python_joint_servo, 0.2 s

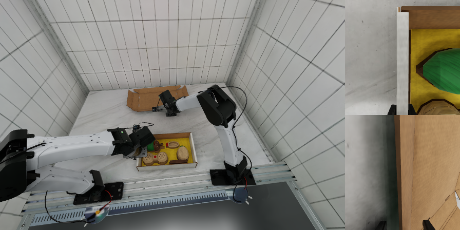R joints 41 124 79 -6 24 -63, 469 -54 24, 71 0 -71, 71 0 71, 35. L joints -62 73 39 -45 -20 -57, 158 132 55, 40 0 -92, -4 -100 -1, 8. Camera -164 -1 675, 66 -7 -75, -11 -99 0
right.servo_j([0.721, 2.160, 1.385, -0.112, 0.427, -1.108])
right.gripper.move(0.035)
left.servo_j([-1.082, 1.266, 0.689, -0.787, -0.356, -1.002])
left.gripper.move(0.008)

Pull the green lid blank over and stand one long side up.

right.servo_j([0.710, 2.188, 1.443, -0.159, 0.417, -1.122])
left.gripper.move(0.000)
